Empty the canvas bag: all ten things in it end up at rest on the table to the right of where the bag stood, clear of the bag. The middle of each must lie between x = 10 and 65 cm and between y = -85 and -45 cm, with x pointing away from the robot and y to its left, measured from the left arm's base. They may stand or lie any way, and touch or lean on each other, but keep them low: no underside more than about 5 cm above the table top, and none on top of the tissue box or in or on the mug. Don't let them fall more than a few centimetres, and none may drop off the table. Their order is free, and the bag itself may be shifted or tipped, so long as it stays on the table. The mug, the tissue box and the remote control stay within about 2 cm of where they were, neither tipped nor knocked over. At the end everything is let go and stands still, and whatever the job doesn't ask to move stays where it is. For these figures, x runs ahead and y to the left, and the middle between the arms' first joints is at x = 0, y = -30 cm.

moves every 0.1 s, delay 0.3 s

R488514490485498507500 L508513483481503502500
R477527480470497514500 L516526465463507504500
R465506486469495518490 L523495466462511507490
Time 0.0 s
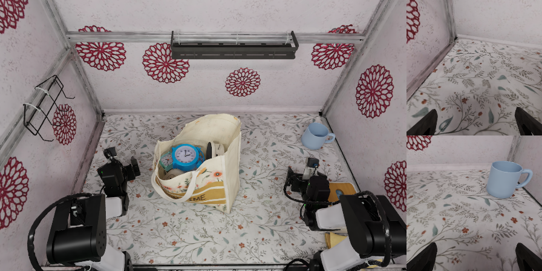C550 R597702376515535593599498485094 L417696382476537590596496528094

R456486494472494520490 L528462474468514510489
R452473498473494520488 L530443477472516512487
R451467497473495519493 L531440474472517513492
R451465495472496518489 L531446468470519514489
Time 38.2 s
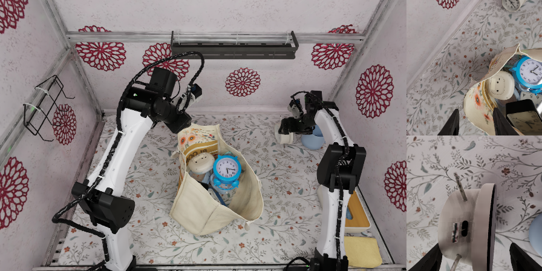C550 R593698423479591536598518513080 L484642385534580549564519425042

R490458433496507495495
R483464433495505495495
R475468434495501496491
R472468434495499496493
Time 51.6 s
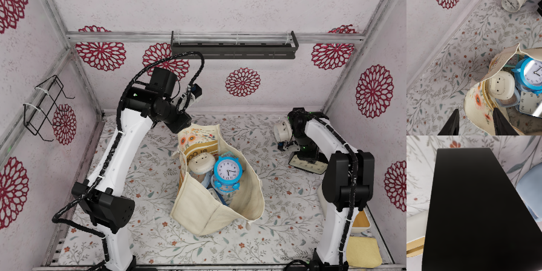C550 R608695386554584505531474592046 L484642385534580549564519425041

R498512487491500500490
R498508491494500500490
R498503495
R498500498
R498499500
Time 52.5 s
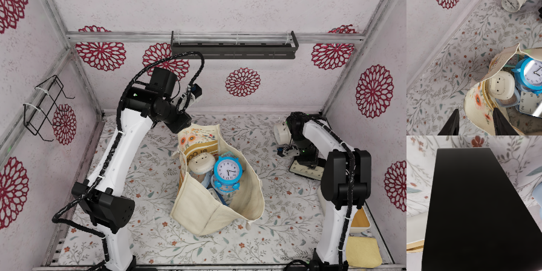C550 R608698382554584497531483594046 L484642385534580549564519425041

hold
hold
R500499500501500500522
R500499501501500500522
R500498501501500501517
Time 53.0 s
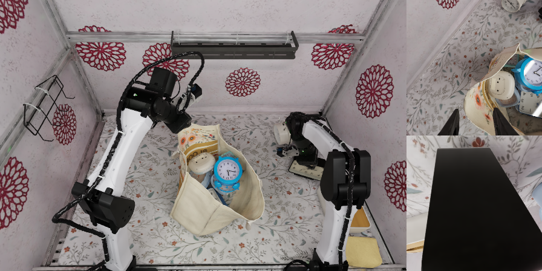C550 R607698382554584497531483594046 L484642385534580549564519425041

hold
hold
hold
R487485498506505504500
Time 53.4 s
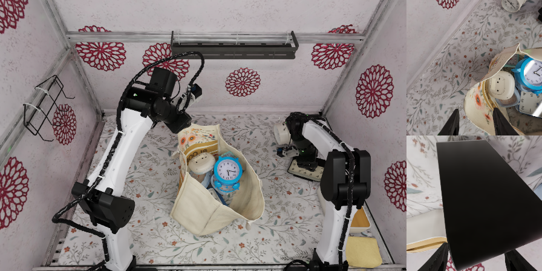C550 R607699382554584497531483594066 L484642385534580549564519425041

R475471494511509507500
R461454481517511512500
R452442471522511515500
R449439461524510518495
R449445456522510520495
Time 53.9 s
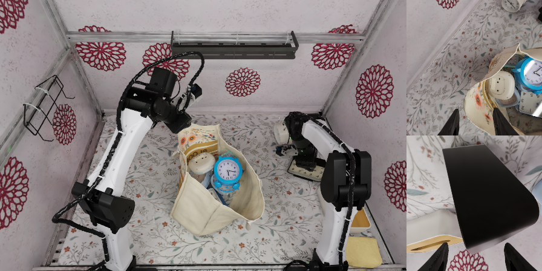C550 R604695381552585499535479591066 L484642385534580549564519425041

R448454458518508522493
R447458462516507523500
R444461464514505525492
R442459466513504525493
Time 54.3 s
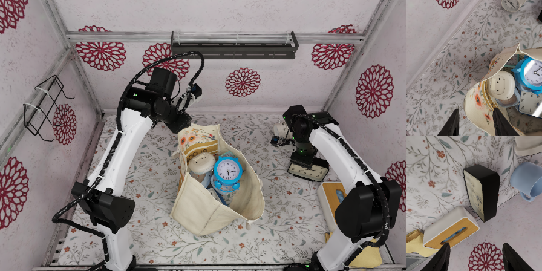C550 R588672370539590521545461580061 L484642385534580549564519425041

R438457470512502526487
R434455474511500527490
R429460476508499528486
R425466477505498528490
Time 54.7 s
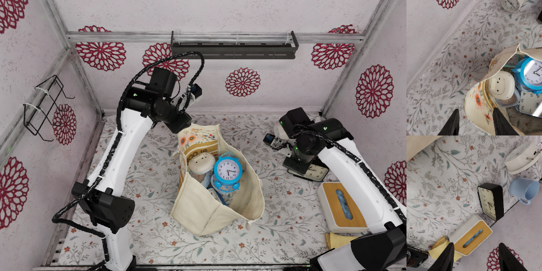C550 R571658357520591536554460574050 L484642385534580549564519425041

R422477481501497525489
R420486485499497522494
R427502494496500517495
R434512500495503514500
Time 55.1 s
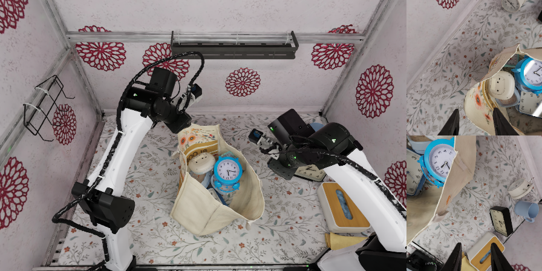C550 R550645348495589545558466574032 L484642385534580549564519425041

R447518507496507512500
R454518511498510512500
R462523514499512511500
R466529516499513509500
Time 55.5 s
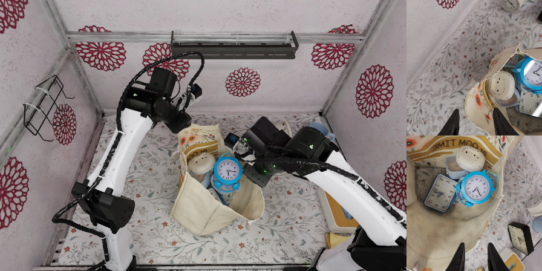C550 R530646343483590541560476577027 L484642385534580549564519425041

R470533519499514507500
R473532522501515507500
R476532526503519509500
R478531529505523510500
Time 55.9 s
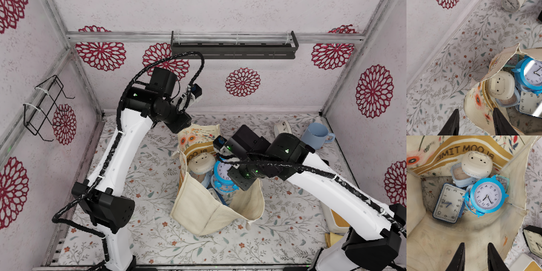C550 R522654344482590539568483571027 L484642385534580549564519425041

R482536526505526510509
R486542522505527508509
R490538516505525508516
R491529514507523509511
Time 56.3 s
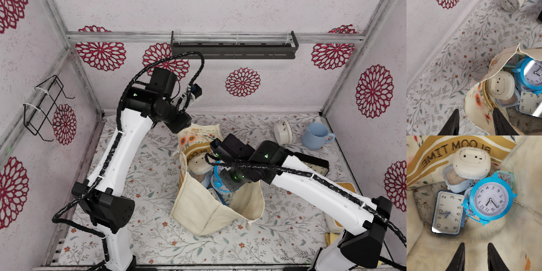C550 R519665348486590542580485558028 L484642385534580549564519425041

R491518514509521510515
R492512513509520511510
R493508512510519511515
R495506510510518511510
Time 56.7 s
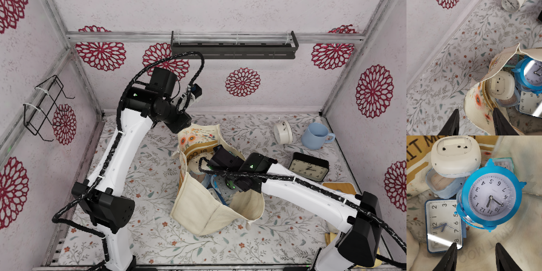C550 R520678349494589545591487538047 L484642385534580549564519425041

R496503509510518511515
R497500508510517512510
R498497508511516513515
R499496507511516513510
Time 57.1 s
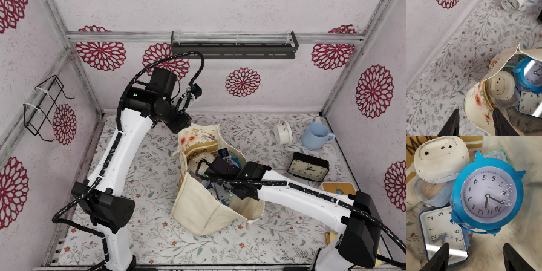C550 R520683350498586550597490522066 L484642385534580549564519425041

R499497504510513511515
R499498502508510508510
R498497503507507506505
R496495505506504505500
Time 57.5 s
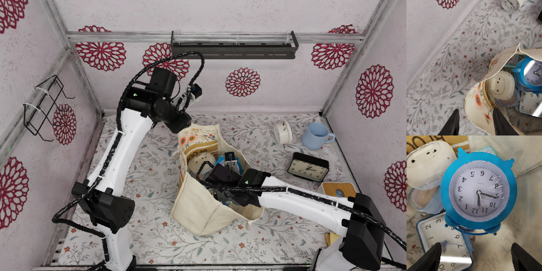C550 R522685349499583556600496507085 L484642385534580549564519425041

R495494507505503505500
R495493507505502504500
R496494506505502503500
R496494506504502503500
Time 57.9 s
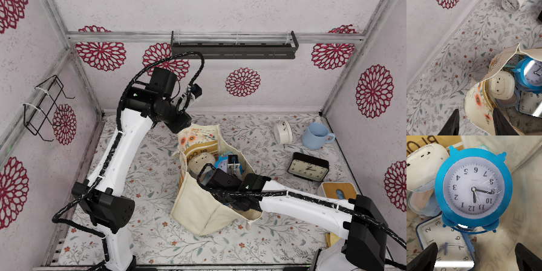C550 R523686348500582558600499502092 L484642385534580549564519425041

R497495505504501503500
R497496503502500502500
R498498502
hold
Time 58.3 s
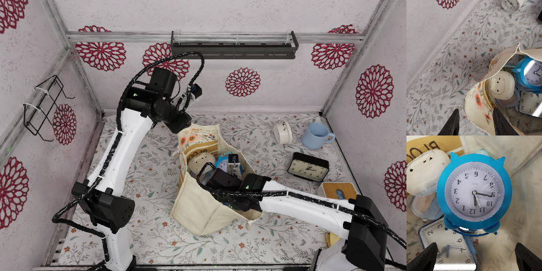C550 R522686349499580560600501500092 L484642385534580549564519425041

hold
hold
hold
R495504504501499501500
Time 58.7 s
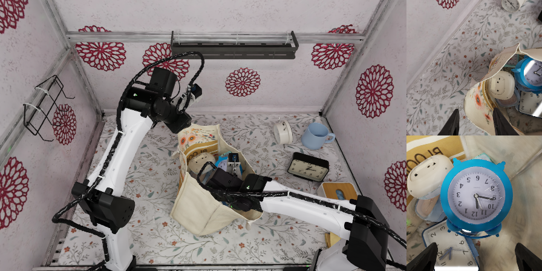C550 R522685350498579561600503500092 L484642385534580549564519425041

R489508507502499503500
R489516513502498502500
R492524518
R496530520
R500533520498500497500
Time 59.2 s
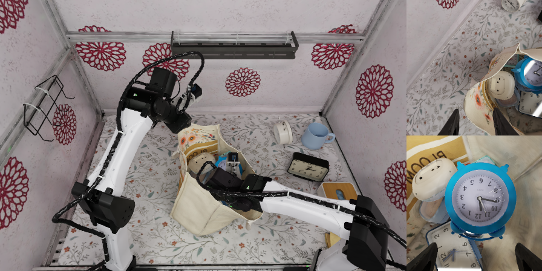C550 R520684351495578563600506500092 L484642385534580549564519425041

R502528515497500497500
R502524510497500498500
R500521506496499499500
R500521504496500499500
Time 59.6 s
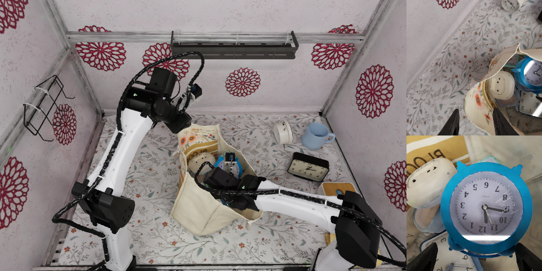C550 R519690356496577564600504501092 L484642385534580549564519425041

R499520503495499499481
R498519502495499500481
R496519502495499500490
R497519501495499500500
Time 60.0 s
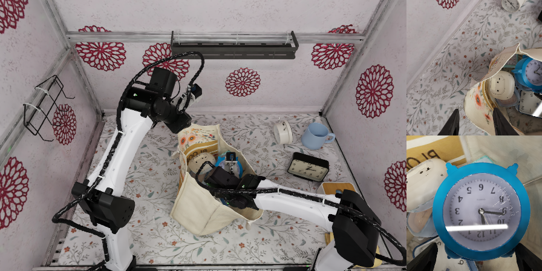C550 R521691357498576565600502500088 L484642385534580549564519425041

R497519501495499500500
R497519501495499500500
R497519501495499500500
R497519501495499500500
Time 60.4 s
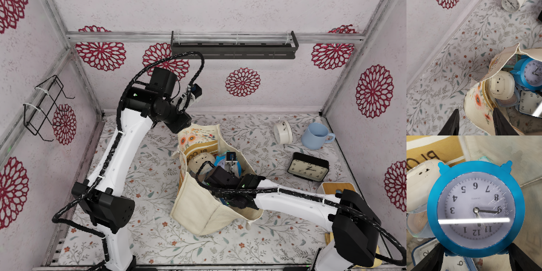C550 R521691357498576565600502500077 L484642385534580549564519425041

R494516500496495501500
R490514499497491501500
R486510498497486501500
R483507495496481501500
R480503494495479501500
R479500493495478501500
R480498495496483502500
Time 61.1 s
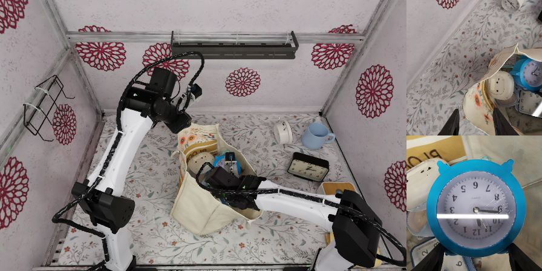C550 R520692357496576565600501505076 L484642385534580549564519425041

R481496496498487504500
R483494498499491506500
R485493500500494506500
R486492501501495506500
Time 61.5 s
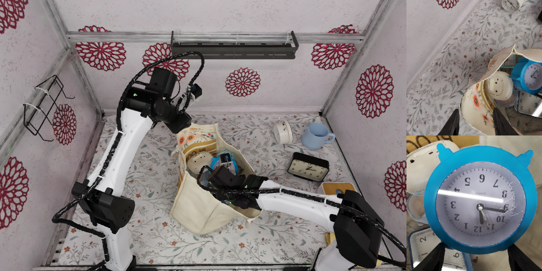C550 R519694356490579560598497519075 L484642385534580549564519425041

R486492501501496506500
R488492502501496506500
R490492503502498505500
R494493503502499504500
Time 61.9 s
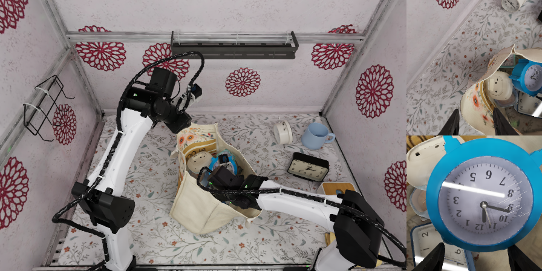C550 R517694355488580558597498523075 L484642385534580549564519425041

R501496501
R505498500
R507500499500502498500
R507501499500502497500
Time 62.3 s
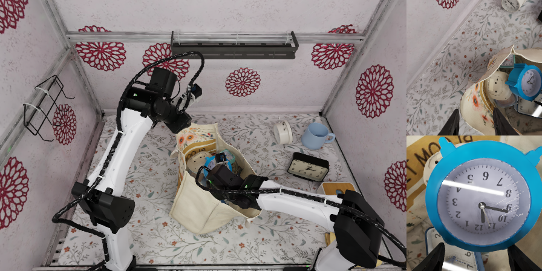C550 R513693356480579558596504527075 L484642385534580549564519425041

R507502499499502497500
R507502499499502497500
R506502499499502497500
R504501500
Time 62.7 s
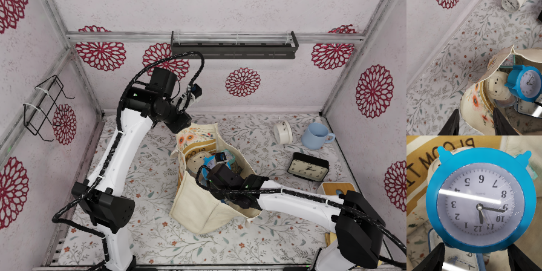C550 R513692356479578559596505527075 L484642385534580549564519425041

R503500501
R502499502
R500499502
R499498502
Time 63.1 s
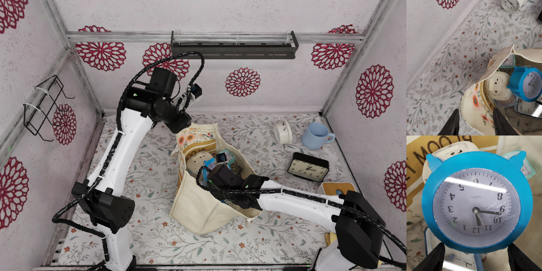C550 R514693355481579558596503527075 L484642385534580549564519425041

R499498502
R498499502
R498499502
R498500501
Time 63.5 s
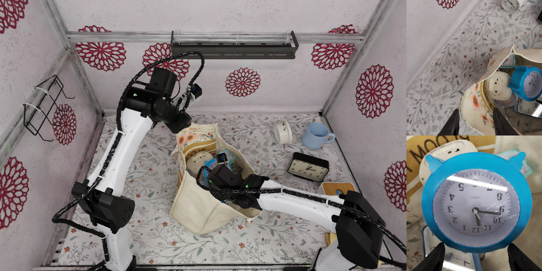C550 R515692355483580558597502526075 L484642385534580549564519425041

R498500501
R498500501
R498501501
R498501501500500500519
R498501501499500500519
R499503499493501496510
R500507497487502493500
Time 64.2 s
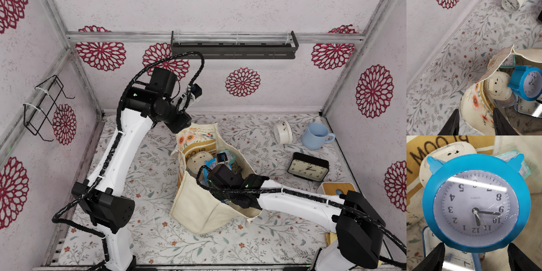C550 R515692355483579559597502525079 L484642385534580549564519425041

R503511495482502490500
R508517489479502488500
R512519484482501489500
R513519482486500491500
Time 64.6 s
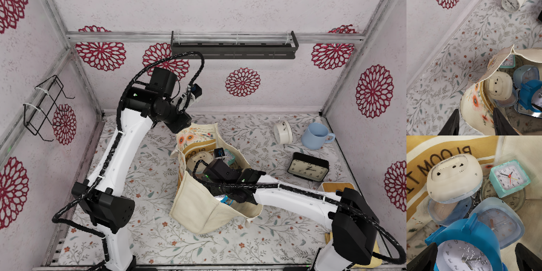C550 R512689358484580558597502523093 L484642385534580549564519425041

R513517482489499494500
R509514486491499496500
R507512488493499497500
R506512489493499497500
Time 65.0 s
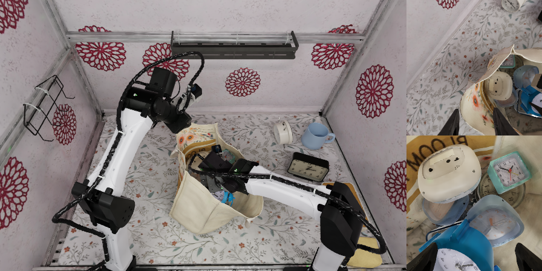C550 R512690358491586550598499521093 L484642385534580549564519425041

R506510491494499497500
R505509493496499497500
R504507496497499498500
R502506498
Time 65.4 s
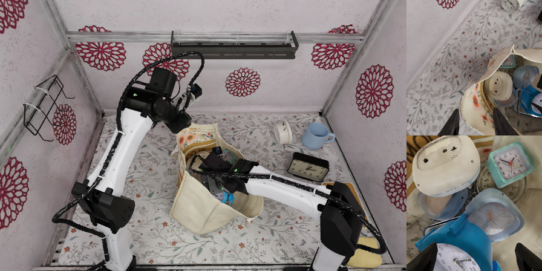C550 R513691356492588546598498521093 L484642385534580549564519425041

R502505499
R501503500
R501503500
R501503500
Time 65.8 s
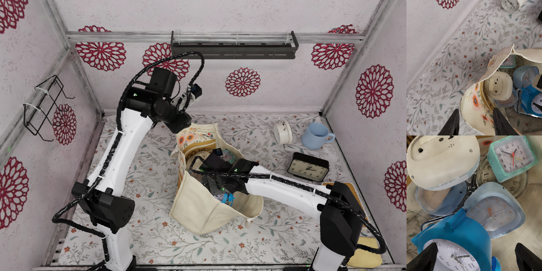C550 R514692355492590544598498522093 L484642385534580549564519425041

R501503500
R502502500
R502502500
R502502500
R502502500
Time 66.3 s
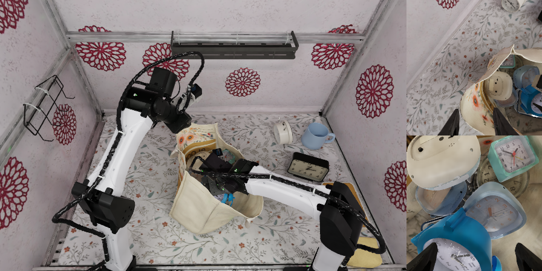C550 R514693355492590544598498522093 L484642385534580549564519425041

R502502499
R502502499
R502501499
R502501499
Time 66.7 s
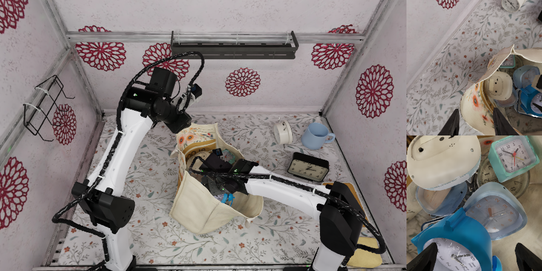C550 R514693355492590544598498522093 L484642385534580549564519425041

hold
hold
hold
R498497492495487497486
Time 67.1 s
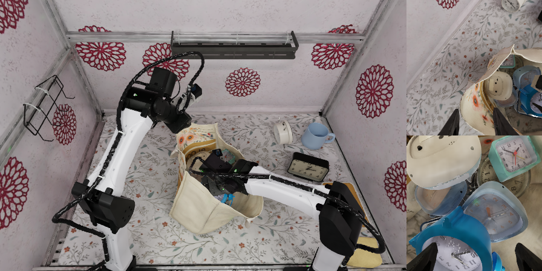C550 R514693355492590544597498522093 L484642385534580549564519425041

R496495483490473494486
R494490482489468494477
R491484485490468498484
R486481488493470502478
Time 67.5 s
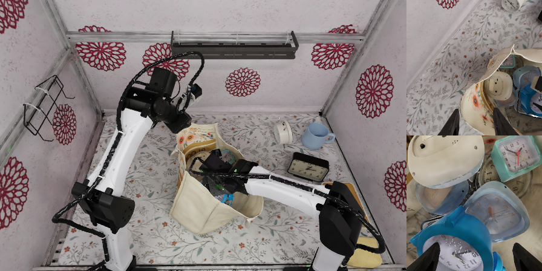C550 R514693354491591542596497527083 L484642385534580549564519425041

R481478490495471506486
R480479491497471507482
R481479492498471508488
R483479493500471508490
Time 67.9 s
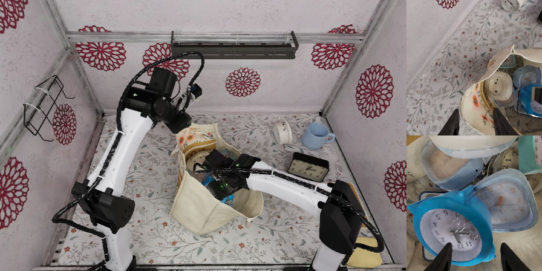C550 R515694350490596527584494554054 L484642385534580549564519425041

R484478495502470508500
R486477496504470508500
R488476497506470508500
R490476497507471508508
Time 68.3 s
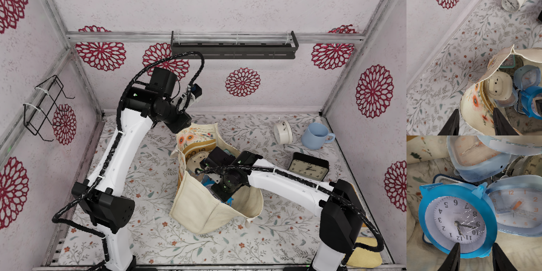C550 R514694347485597518568497574037 L484642385534580549564519425041

R492475497508471508508
R493475499509472507514
R494476500510474507510
R494477501510476507515
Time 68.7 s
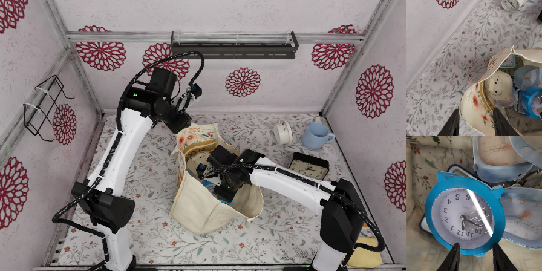C550 R514694346482597514546496589041 L484642385534580549564519425041

R495478501510477507511
R494477503510479508516
R493477503510480508511
R493477504510481507515
